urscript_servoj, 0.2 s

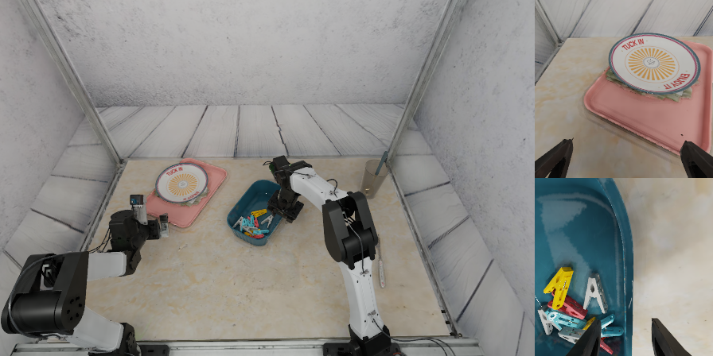R joints 24 126 103 -61 -6 54, 405 -105 60, 7 14 -99, -50 -85 -16, 47. L joints 3 88 26 34 0 1, 390 326 89, 89 5 -45, 4 -100 -2, 93. Camera -153 -57 875, 67 0 -74, -1 -100 0
servoj([0.4245, 2.1987, 1.8003, -1.0661, -0.0974, 0.9448]) # right
rq_move(129) # right
servoj([0.0535, 1.5320, 0.4559, 0.5930, 0.0009, 0.0237]) # left
rq_move(2) # left

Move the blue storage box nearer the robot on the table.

servoj([0.4234, 2.1948, 1.7869, -1.0540, -0.0995, 0.9468]) # right
rq_move(131) # right
rq_move(0) # left
